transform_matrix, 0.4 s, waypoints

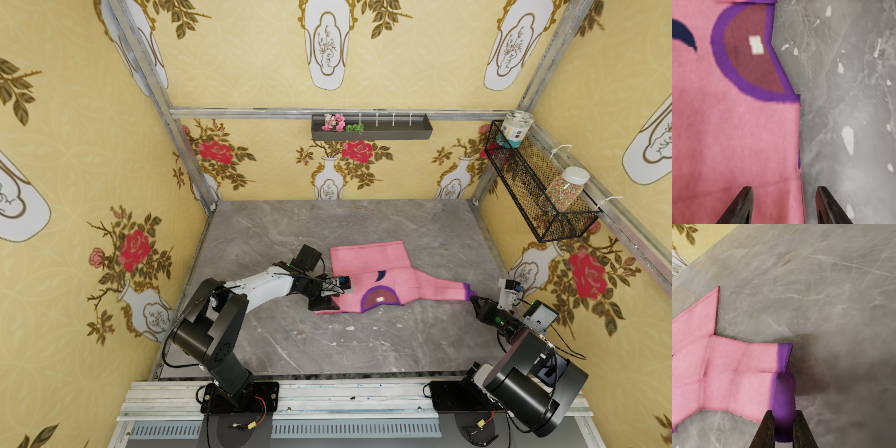R 250 -390 61, 83 24 -51, -6 -86 -51, 11. L 249 49 60, -2 -65 -76, -100 1 1, 40. Camera -122 50 877, 64 0 -77, -1 -100 0
right matrix: 0.558 -0.061 0.827 0.250 -0.452 -0.859 0.241 -0.390 0.696 -0.508 -0.507 0.061; gripper: 0.011
left matrix: -0.001 -1.000 -0.017 0.249 -0.762 0.011 -0.648 0.049 0.648 0.012 -0.762 0.060; gripper: 0.040

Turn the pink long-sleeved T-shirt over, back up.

right gripper: 0.000
left matrix: -0.041 -0.998 -0.047 0.244 -0.723 0.063 -0.688 0.028 0.690 0.006 -0.724 0.057
